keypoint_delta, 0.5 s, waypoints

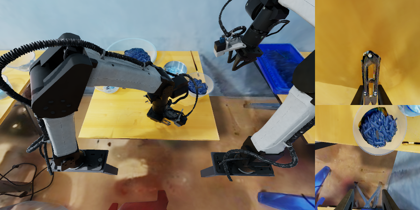R 295 360 410, -13 99 -1, -9 0 100, 41. L 4 538 262, -1 100 -1, -46 -2 -89, 20. Camera 551, -1 85 53, 100 1 0

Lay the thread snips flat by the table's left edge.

R500500500500500495499500504 L442448504511501512497499494
